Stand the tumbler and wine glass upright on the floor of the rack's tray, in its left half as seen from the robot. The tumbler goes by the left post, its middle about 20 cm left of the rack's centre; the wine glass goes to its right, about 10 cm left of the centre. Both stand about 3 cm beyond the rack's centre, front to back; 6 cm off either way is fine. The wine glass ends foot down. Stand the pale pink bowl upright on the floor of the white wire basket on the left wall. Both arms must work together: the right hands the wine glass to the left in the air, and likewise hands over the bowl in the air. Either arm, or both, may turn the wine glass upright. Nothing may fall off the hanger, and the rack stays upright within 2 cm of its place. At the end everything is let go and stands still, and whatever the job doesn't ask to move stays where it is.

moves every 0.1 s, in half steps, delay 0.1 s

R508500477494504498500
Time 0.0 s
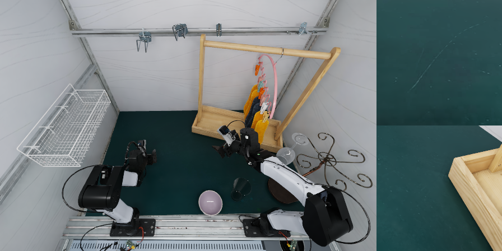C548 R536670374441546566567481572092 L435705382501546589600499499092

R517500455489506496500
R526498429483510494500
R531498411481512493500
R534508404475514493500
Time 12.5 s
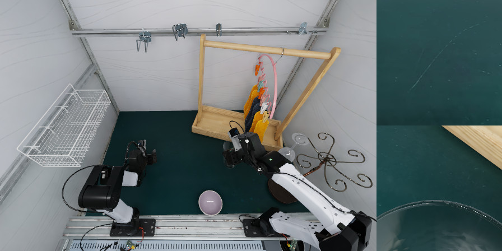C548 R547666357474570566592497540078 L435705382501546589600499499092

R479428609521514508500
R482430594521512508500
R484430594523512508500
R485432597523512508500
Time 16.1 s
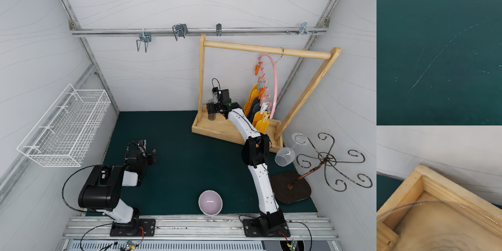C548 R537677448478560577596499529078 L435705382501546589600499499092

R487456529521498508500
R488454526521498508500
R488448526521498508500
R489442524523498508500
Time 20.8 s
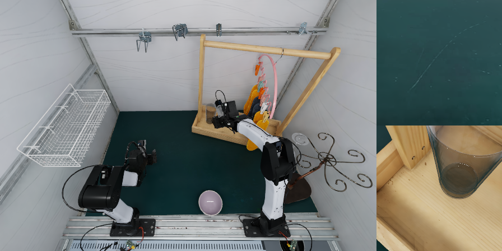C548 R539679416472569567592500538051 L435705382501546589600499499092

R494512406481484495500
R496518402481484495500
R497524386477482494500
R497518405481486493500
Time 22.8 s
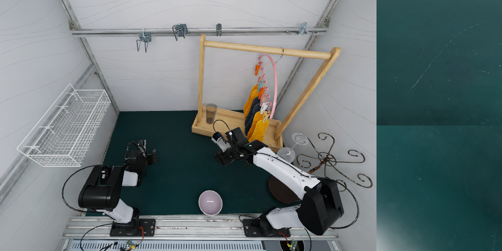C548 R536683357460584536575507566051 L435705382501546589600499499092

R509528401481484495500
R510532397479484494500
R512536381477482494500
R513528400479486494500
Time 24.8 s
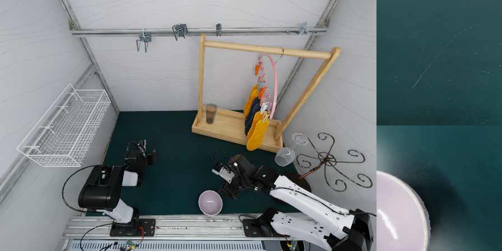C548 R535688320453587515556517581051 L435705382501546589600499499092

R517522470486500493500
R517522472486500493500
R517522472488500493500
R517522472488500493500
R517522472488500493500
R517522472488500493500
R516522474488500493500
R516522474488498493500
R516520474488498493500
R516520474488498493500
R516522474488500491500
R516520474488500491500
R518522475488500491500
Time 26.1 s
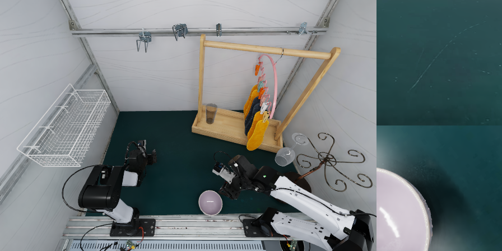C548 R535688319453587514556517581051 L435705382501546589600499499092

R517522477488500491500
R519522477488500491500
R519522477488500491500
R517520477488500491500
R518522475488500491500
R517522477488500491500
R519520477488500491500
R519520477488500491500
R519520477488500491500
R508534477488500491500
R499546478486498491500
R487562482486498491500
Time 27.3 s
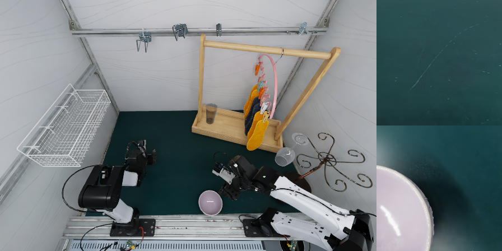C548 R535689318453588513556518581051 L435705382501546589600499499092

R477566492490500492500
R478554496493502495500
R480546501
R485538505
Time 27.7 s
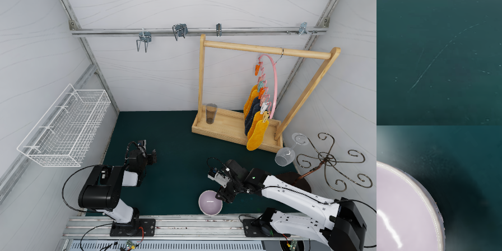C548 R532697317456590508555520581051 L435705382501546589600499499092

R489540502
R494536500
R496532499
R497530497
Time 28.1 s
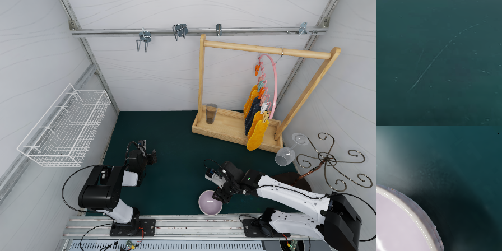C548 R529701318455589508556520581051 L435705382501546589600499499092

R500532496
R500532494
R504530495498502495500
R504524495
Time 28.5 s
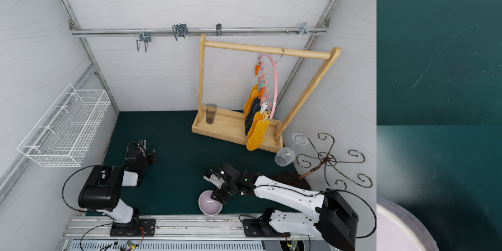C548 R527704319455589509556520581051 L435705382501546589600499499092

R507520494498502495500
R509518493498502495494
R512518492496502494494
R512518490496502492488
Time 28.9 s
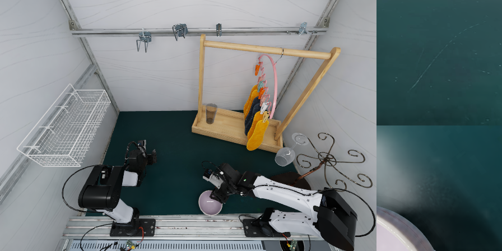C548 R527705319454588510556520581047 L435705382501546589600499499092

R512518490496500492488
R512518490496500492488
R514518490496502494488
R514518490494502493488
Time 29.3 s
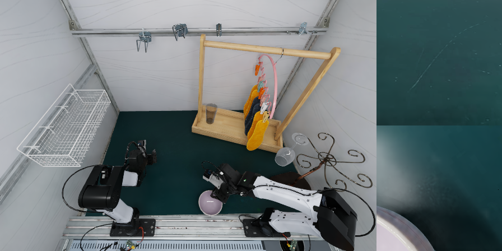C548 R527705319454588510556520581030 L435705382501546589600499499092

R514518490494502493488
R512516492496500494488
R512516490496500494490
R512516490496500494492
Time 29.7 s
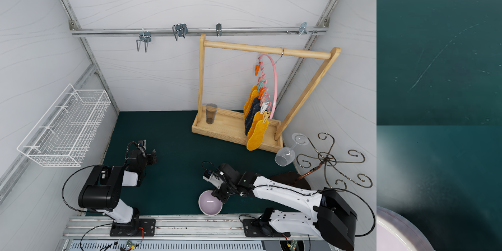C548 R527705319454588510556519581012 L435705382501546589600499499092

R511516487494500493494
R509514488493500495495
R510514489493500495495
R510514489493500495495
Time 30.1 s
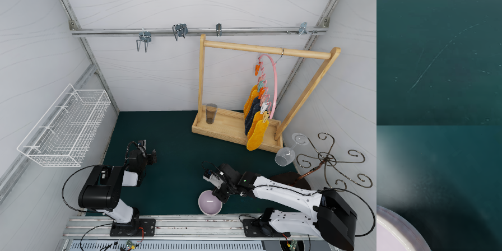C548 R527705319455589511556519581008 L435705382501546589600499499092

R509514488493500495504
R509514486493500495500
R509514486493500495500
R509514488493500495500
R509514488493500495500
R509514488493500495500
R509514488493500495500
R509514488493500495500
R509514488493500495500
R509496488493500495500 L515488499498504499494
R509480488493500495500 L530474500496508499494
R506450502493502495500 L552446502492514497488
R498422516493506495500 L569418509491520497488
R481412546498510499500 L566416507487520495488
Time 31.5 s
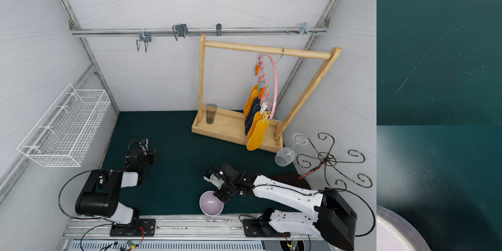C548 R528703319459591508557519580008 L440700383505547588600499495079

R474420565498514499500 L554436499481518495488
R478440571498516495500 L547462488474518497488
R489460547498512495500 L536488483475514497488
R490458550499512497500 L537476482478514496488
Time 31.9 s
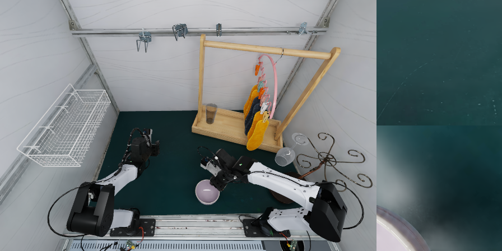C548 R524693329461591510563519576008 L448686385514549586599497486061

R487452557499514497500 L539458482481516495491
R480444578501518498500 L545434487483518494500
R481450563502514501500 L538440491488516493500
R486452561502516501500 L537444482485516494500
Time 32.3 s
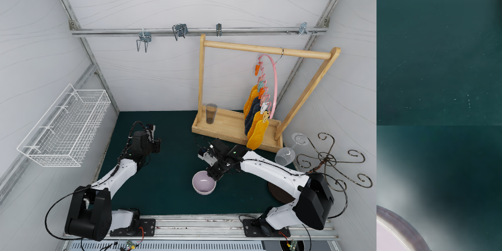C548 R521688338463592511568519571008 L454679385520554581598494480051

R488454562500516500500 L540452472479516494500
R484448577503520499500 L547438471477520494500
R488456562504516501500 L539444476483516494500
R489454560504516501500 L538452472481516495500
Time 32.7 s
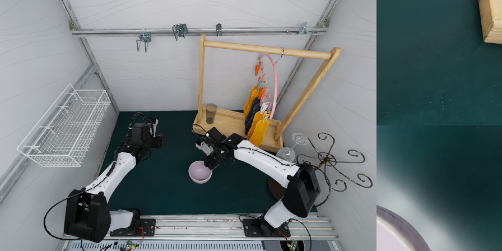C548 R518682348465593513573518565008 L459669384528558576596490473051

R490452562502518501500 L544462463474516497500
R483446579504520501500 L553452460472518496500
R489456564506518502500 L542462468476516495500
R493458559505518504500 L546478464472514500500
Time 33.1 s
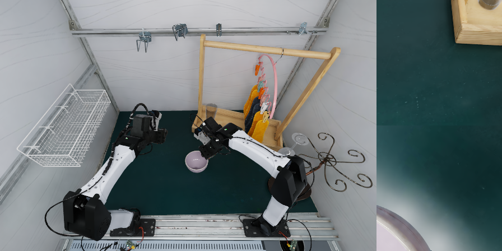C548 R515677359466592517578518560008 L466659381534562570593486466051

R494458557503518503500 L551494461466514505500
R490452567505518504500 L560492460466514505500
R491454565507516505500 L549488465471512504500
R498466540506512502500 L526498469477506504500
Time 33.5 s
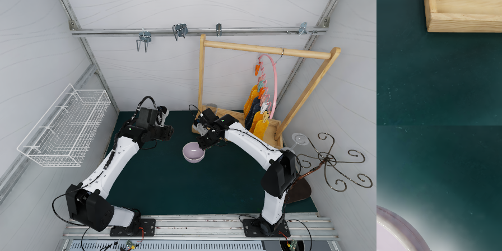C548 R512673368466592520582519554008 L474654378539570560590483461051

R500470530506510502500 L521506473481504506500
R500472528505510504500 L522510476483504506500
R498470533507510505500 L527508480485504507500
R498470533507510505500 L523502485487502506500
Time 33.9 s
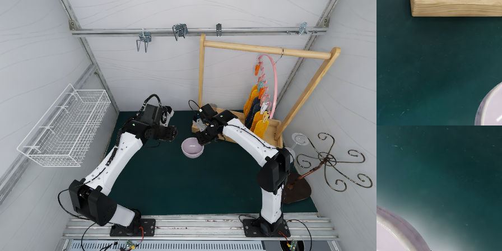C548 R512671373466592522584519551008 L479654375540575552589481459051

R498470529507508505500 L518502487489500507500
R498472527507506505500 L513500488491500507500
R499472525507506505500 L512502490491500507500
R498472527507508505500 L512502490492500505500
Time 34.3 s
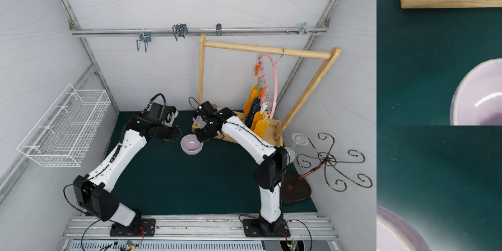C548 R511670376466591524585519549008 L483654373539578549589482458051

R498474523507506505500 L507502492494500504500
R499476519507506505500 L505502493494500504500
R501478513508504503500 L502500494
R501478513508504503500 L501500496
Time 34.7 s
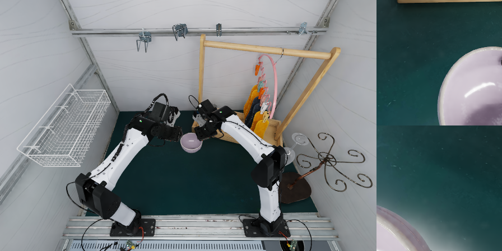C548 R511669378466591524586520547008 L484654373538580547589482458051

R501478513508504503500 L501500496
R501478513507504505500
R501478513507504505500
R501478513507504505500
R500478513507502505500
R500478513507502505500
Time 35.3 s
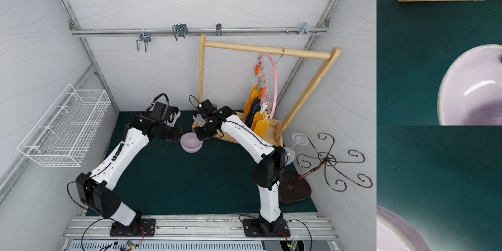C548 R511669378466591525586519547008 L484654372538580546589482458051

R498478510507502505500
R498478510508502503500
R498478510508502503500
R498478510508502503500
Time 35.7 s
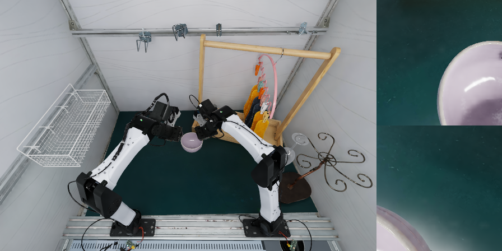C548 R511669378466591525586519547008 L484654372537581546589482458051

R497480509505502504500
R497482508505502504500
R497484508
R500492504
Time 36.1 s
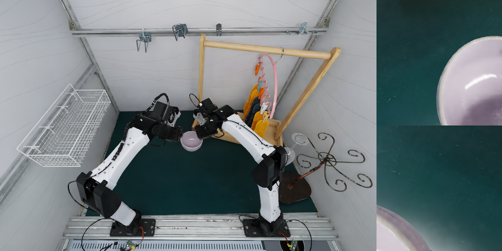C548 R511667379465590527586519547008 L484654372537581545589483458051

R500492504
R500492504
R500492504
R500492504
R499492504
R499492504
R497492503
R499492504
R497492503
R497492503
R497492503 L506510507
R499492504 L512520513
R499492504 L523538525
R499494502 L526552533
R499496502 L522550527
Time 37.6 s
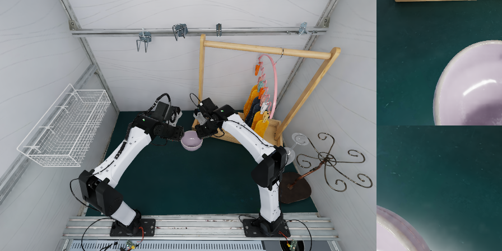C548 R511667379465590527587520546008 L486656374538581546589482457051

R499496502 L518548526
R499496502 L515538523
R497496501 L514534520
R499496502 L510532514
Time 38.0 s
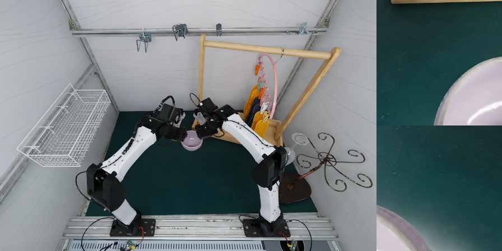C548 R511667379465590527587520546008 L489662378538581545589482458051

R499496502 L508530514
R499496502 L507528511
R499496502 L505530510
R497496501 L505532508
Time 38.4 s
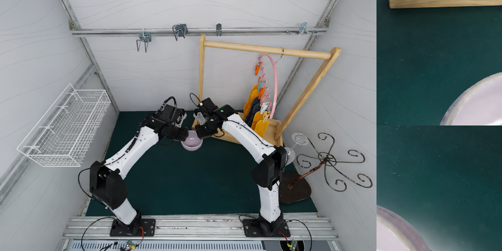C548 R511667379465590527587520546008 L491664380538580546589482457051

R499496502 L505534508
R499496502 L504530506
R499496502 L502526505
R497496501 L499522502
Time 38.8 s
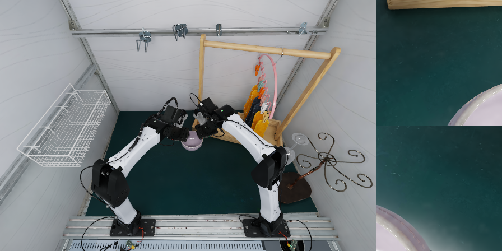C548 R511667379465590527587520546008 L492667381538580546589482457051

R497496501 L497518501
R499496502 L498518499
R499496502 L496520499
R499496502 L496520499
R499496502 L496520499
R497496501 L496520499
R497496501 L496520499
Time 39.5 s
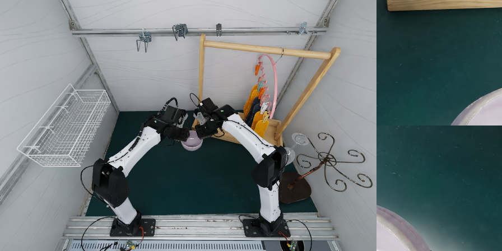C548 R511667379465590527587520546008 L492667381538580546589482457051

R497496501 L496516499
R497496501 L497506501
hold
hold
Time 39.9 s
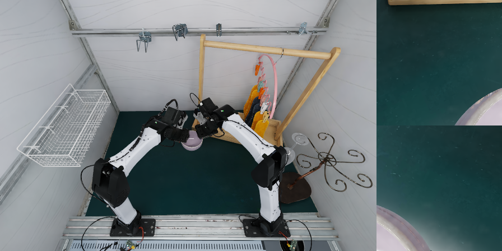C548 R511666379465590527587520546008 L492669381537581545589483458051

hold
L500502500500500500494
L500502500500500500494
L499502502500500500488
L498502499500500500488
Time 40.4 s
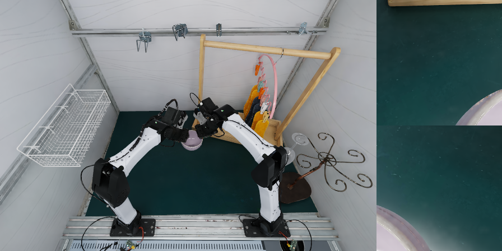C548 R511666379465590527586520546008 L492669381538581546589483458043

L498502499500500500488
L498502499500500500488
L498500499500500500488
L496502499499500502488
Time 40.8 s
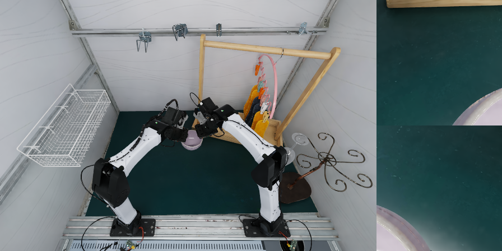C548 R511666380465589528587520546008 L493669381538580546589482458025

L495504496497500503488
R501502496 L492504497497500503489
R501502496 L493504495499502504490
R501502496 L496502494499506504491
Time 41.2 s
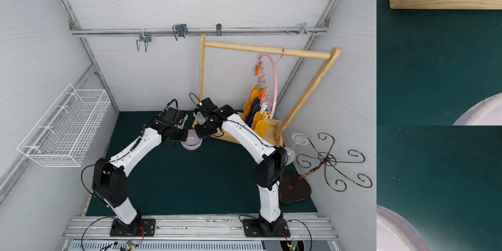C548 R511666380466589529587519545008 L493669382537580547590482461017

R501502496 L496502494499506504494
R503502497 L496502494499506504494
R501502496 L496502494499506504504
R501502496 L496502494499506504500
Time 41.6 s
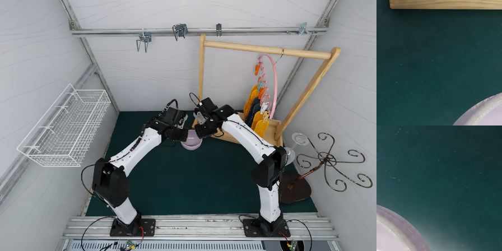C548 R511666380466589529587519545008 L493669382537580547590482460017

R501502496 L496502494499506504500
R501502496 L496502494499506504500
R501502496 L496502494499506504500
R501500496 L496502494499506504500
R501502496 L496502494499506504500
R503502497 L498502495499506504500
R503502497498496499540 L498502495
R503502497500496500540 L498502495
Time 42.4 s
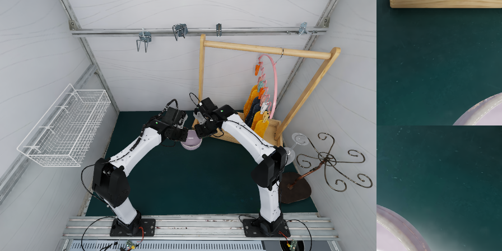C548 R510666379465589528587520545016 L492669381537581546590483459017

R506502500501498498527 L503498499
R507504498 L511484506505496491500
R510506497 L514476509507492488500
R510506497500502494500 L515476512507492488500
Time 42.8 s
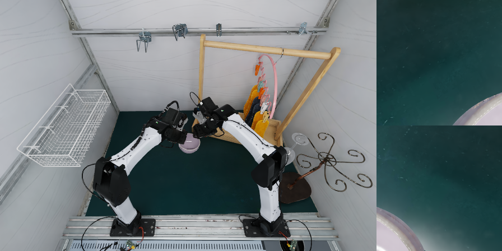C548 R510665380462588527585522547050 L490672379534584542588487455017

R511506500500502494500 L515476512507492488500
R511506498500502494500 L515476512507492488500
R511506498500504494500 L515476512507490486500
R511506498500504494500 L515476512506490485500
R517488494500504494500 L515476512506490485500
R524470488500504494500 L515474512506490485500
R537446480500506494540 L515474512507490486500
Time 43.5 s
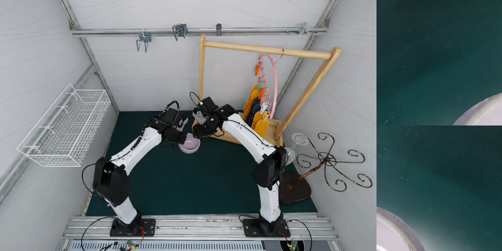C548 R510664380462588528585522548050 L490672379534584542588487455017

R549434471499506491540 L515474512507490486500
R550446468497506490522 L515476512506490485500
R564464466503516486500 L492464516509484488500
R577484465509526482500 L472454519510476489500
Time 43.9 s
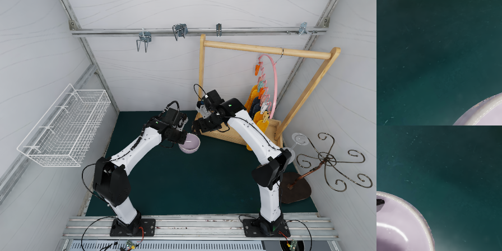C548 R513653378460586531585522547090 L490672379534584542588487455017

R581496466517532478500 L447440523514468490500
R573494480524534481500 L430426523518462492500
R562496493528532483500 L422412520522458491500
R544502501523526485500 L443418515521464491500
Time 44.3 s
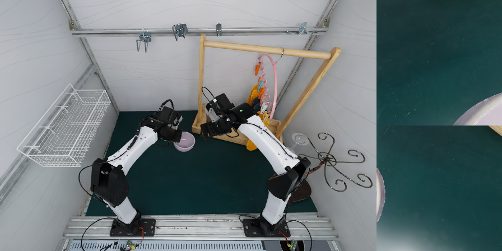C548 R524651372470587540591513539091 L482671382527585545592490463017

R542506501523526485500 L442420513521464491500
R546508496525526484500 L440420512521462491500
R555508489528528483500 L427412513524458492500
R546498491525524486500 L439412514525462490500
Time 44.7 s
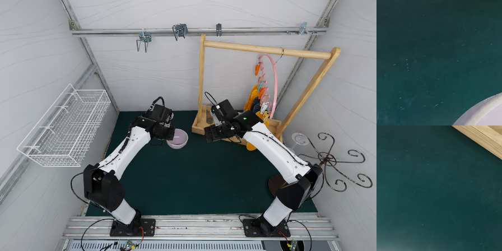C548 R529653370479584550595505532091 L472666382520584550596494473017

R548494497528526487500 L440404512527462491500
R551500495529528485500 L438402511528460489500
R560510488530528483500 L428394510529458490500
R550504493525524486500 L441402510529462490500
